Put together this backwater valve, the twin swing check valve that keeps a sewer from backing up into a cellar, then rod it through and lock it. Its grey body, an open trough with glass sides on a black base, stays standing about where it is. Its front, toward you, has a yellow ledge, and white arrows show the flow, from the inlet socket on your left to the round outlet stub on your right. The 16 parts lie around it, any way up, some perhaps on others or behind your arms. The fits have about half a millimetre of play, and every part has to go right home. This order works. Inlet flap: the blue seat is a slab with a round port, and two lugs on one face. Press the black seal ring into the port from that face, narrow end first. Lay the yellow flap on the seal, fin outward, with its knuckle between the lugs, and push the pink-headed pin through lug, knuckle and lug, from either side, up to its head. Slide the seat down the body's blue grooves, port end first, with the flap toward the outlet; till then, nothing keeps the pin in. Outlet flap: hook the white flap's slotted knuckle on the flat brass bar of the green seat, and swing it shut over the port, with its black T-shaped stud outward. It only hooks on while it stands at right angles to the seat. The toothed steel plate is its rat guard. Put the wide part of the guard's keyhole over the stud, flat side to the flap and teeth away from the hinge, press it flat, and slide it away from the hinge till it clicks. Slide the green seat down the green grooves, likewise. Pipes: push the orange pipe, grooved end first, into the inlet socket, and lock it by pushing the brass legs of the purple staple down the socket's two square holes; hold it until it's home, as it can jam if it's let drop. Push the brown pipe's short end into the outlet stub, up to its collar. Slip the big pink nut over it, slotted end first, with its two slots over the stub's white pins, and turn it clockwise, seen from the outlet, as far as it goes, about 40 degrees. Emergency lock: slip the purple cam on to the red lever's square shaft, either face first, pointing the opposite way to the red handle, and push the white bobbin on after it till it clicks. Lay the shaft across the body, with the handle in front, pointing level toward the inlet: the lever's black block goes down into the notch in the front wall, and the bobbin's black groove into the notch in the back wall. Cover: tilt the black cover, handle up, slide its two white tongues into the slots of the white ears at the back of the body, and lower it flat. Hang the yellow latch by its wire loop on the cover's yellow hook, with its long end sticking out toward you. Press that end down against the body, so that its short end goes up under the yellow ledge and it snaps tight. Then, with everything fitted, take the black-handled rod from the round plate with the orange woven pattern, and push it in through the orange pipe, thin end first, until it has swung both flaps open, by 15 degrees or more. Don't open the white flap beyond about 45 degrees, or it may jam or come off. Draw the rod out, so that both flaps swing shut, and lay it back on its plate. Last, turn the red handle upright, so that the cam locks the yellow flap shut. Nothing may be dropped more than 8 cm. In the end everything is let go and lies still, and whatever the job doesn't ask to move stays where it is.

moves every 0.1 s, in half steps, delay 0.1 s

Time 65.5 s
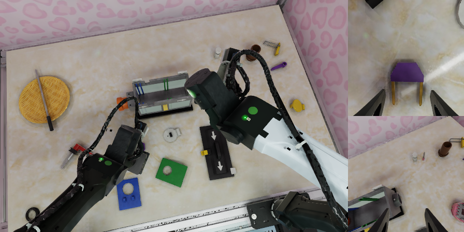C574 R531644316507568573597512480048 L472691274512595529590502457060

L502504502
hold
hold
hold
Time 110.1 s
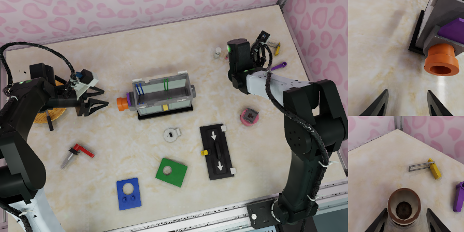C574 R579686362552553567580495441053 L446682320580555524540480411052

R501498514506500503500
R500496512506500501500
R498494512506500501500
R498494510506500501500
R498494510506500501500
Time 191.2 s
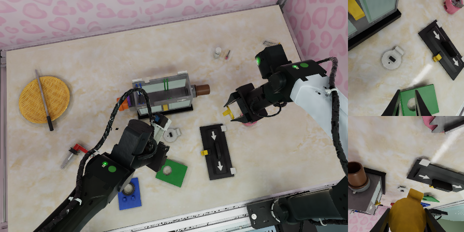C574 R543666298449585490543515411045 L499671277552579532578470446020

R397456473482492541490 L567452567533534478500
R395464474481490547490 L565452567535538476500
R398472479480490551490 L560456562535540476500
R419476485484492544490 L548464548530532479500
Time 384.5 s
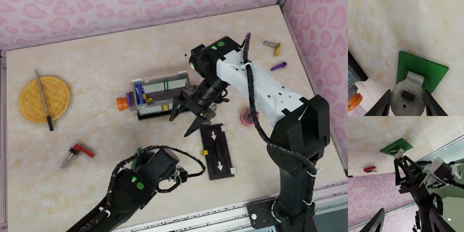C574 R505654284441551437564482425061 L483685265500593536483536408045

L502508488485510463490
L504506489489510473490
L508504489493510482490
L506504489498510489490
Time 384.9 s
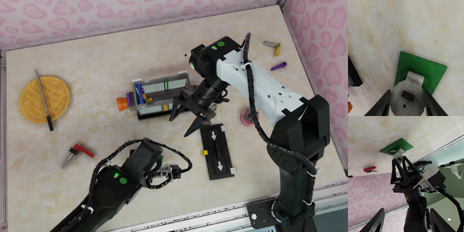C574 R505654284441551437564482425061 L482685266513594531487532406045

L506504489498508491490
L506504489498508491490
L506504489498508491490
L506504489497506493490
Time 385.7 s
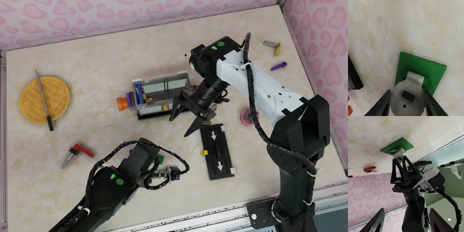C574 R505654284441551437564482425061 L483685266519593530486533407045

L497504493
L497504495
L497504493
L495504495
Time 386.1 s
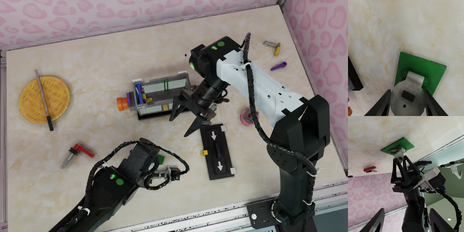C574 R505654284441551437564482425061 L483685265520593530486533407045

L494502497
L494502497
L495502495
L495502495
L494502497
L494502497
L496502497
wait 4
L498500500500500500518
L500500500500500500518
L502500502502500500513
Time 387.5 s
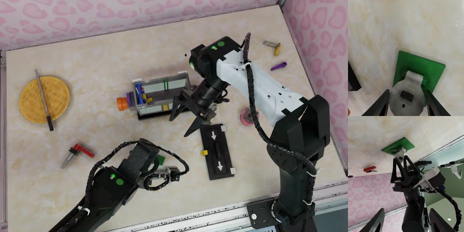C574 R505654284441551437564482425061 L483685265519594529485532406049

L511490516509500496500
L514486523511500494500
L514486523511500494500
L510482520511500494500
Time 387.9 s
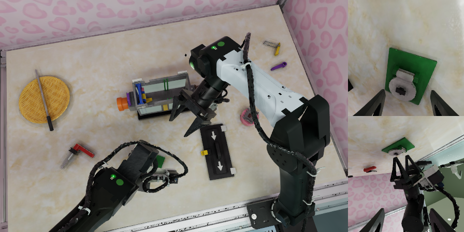C574 R505654284441551437564482425061 L482687262517595525485528405061

L508478514511500494500
L503470507509500496500
L498462500509500496500
L492440490504500499500
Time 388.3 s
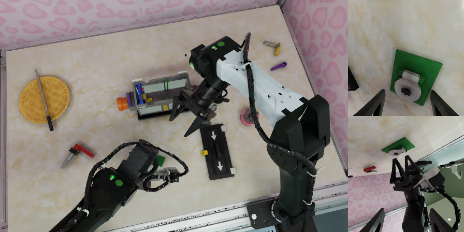C574 R505654284441551437564482425061 L483685264519594528485531406061

L486426479500500502500
L487440481
L494458491
L495480495
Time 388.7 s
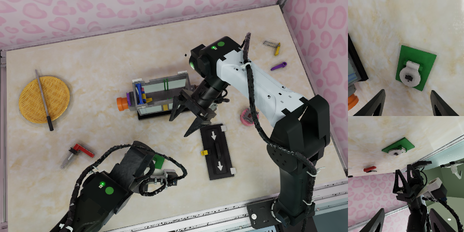C574 R505654284441551437564482425061 L481677262520593529486533407061

L497488495
L500486500
L501484504
L503484507
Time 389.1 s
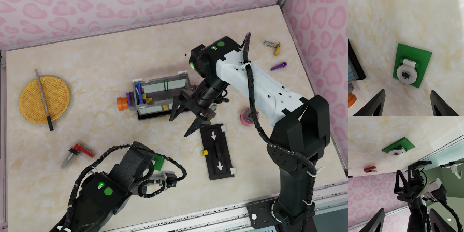C574 R505654284441551437564482425061 L481677260519594527485530406061

L503486507
L501490504
L500496502
hold
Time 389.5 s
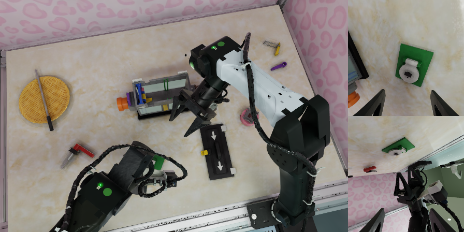C574 R505654284441551437564482425061 L481675261519594528485531406061

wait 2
R520496493510490502500
R536494490522480504500
R550488485531470508500
R559482480537466509500
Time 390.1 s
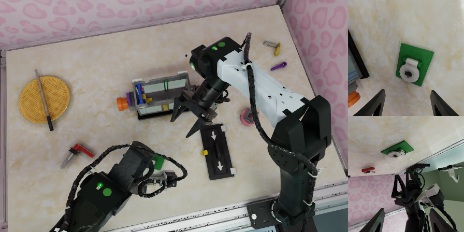C574 R507654283444554438568487428061 L481675261519594529485532406061

R565482478537464507500
R566484474535462507500
R566486474536462505500
R566488474536460505500
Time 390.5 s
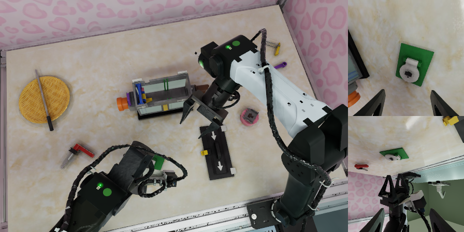C574 R514652282449563442577504437061 L481675261519594529485532406061

R568488474536460505500
R570490476536460505500
R569492480536460505500
R566496486537460507500
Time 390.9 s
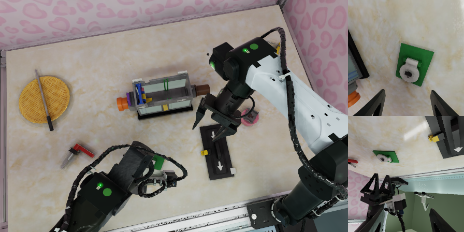C574 R523650279456573447587518453061 L481675261519594529485532406061

R563500491539460507500
R560504497539458507500
R556508506543458510500
R552514516545458510500
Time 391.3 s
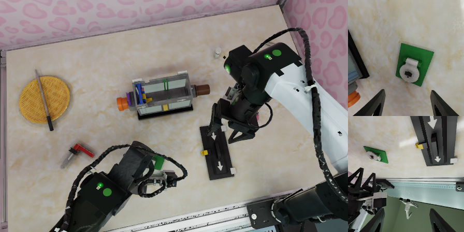C574 R534649275463581454593528475061 L481675261519594529485532406061

R551520524543456508500
R546524535544452506500
R544530547542448502500
R545536553543446500500
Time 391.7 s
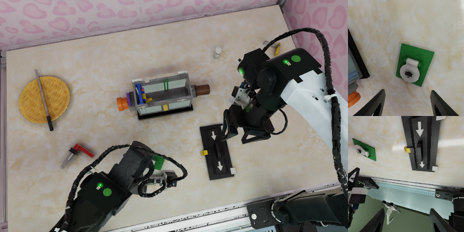C574 R543650274470586459595531498061 L481675261519594529485532406061

R546540559541444497500
R545544565541444497500
R545550576543444498500
R543556583543444498500
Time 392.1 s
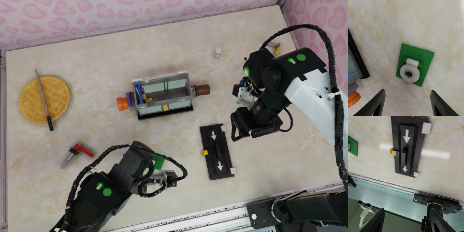C574 R552654277483591462593528524061 L481675261519594529485532406061

R541564595545444498500
R538568611551444499500
R537572621553442500500
R533574626555444500500
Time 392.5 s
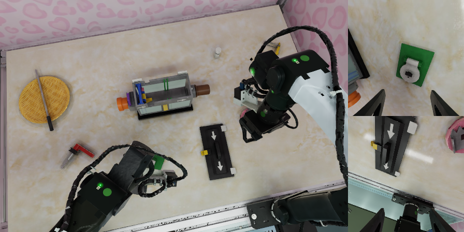C574 R562658279495594466585522547061 L481675261519594529485532406061

R519562615549456501500
R515558615548460503500
R511554614546464503500
R514554610546466503500
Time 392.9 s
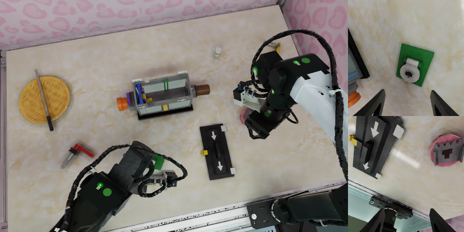C574 R568664284502596473574516566061 L481675261519594529485532406061

R508546607544472502500
R505542605542476504500
R501536604542480504500
R500536600540482503500
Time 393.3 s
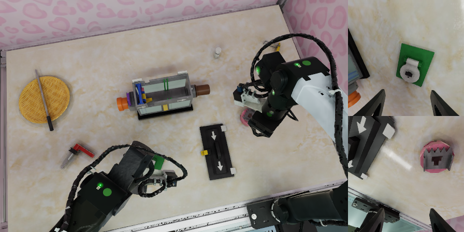C574 R571668288506598479565512575061 L481675261519594529485532406061

R500536596540482503500
R500534596540484503500
R500532596540484503500
R497526595538486503500
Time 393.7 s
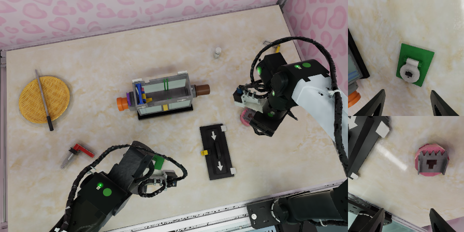C574 R573670289508598482560510579061 L481675261519594529485532406061

R493522592538490505500
R492520588536494505500
R491518584534496504500
R491518582534496504500
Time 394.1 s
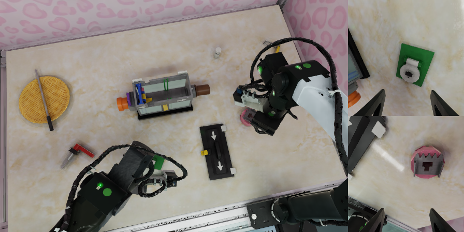C574 R574671291508598484557508582061 L481675261519594529485532406061

R489518581533496506500
R490518577531498506500
R489514571528500505500
R488512563526500505500
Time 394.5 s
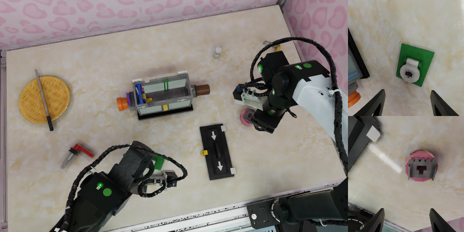C574 R574672294508599488556505583061 L481675261519594529485532406061

R488506555524500504500
R489502547522500504500
R491500537518500503500
R493498527514500503500
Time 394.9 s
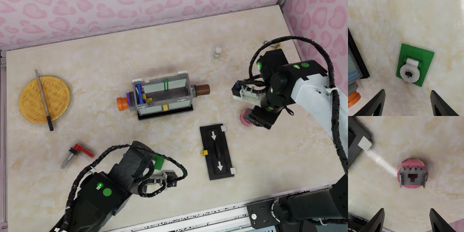C574 R573673298507600494556501583061 L481675261519594529485532406061

R495498517508500501500
R496498509
R497498504
hold
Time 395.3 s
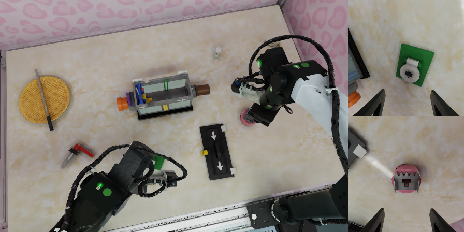C574 R573674301506600498556498583061 L481675261519594529485532406061

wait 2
R500512500502500502500
R502526498501500504500
R502540498501500506500
R501544496501500508500
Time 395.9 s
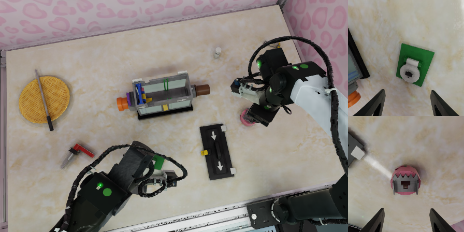C574 R573675301506600499556497583061 L481675261519594529485532406061

R498532500502500509500
R496530501502498511500
R494530501502498511500
R494530499500498510500
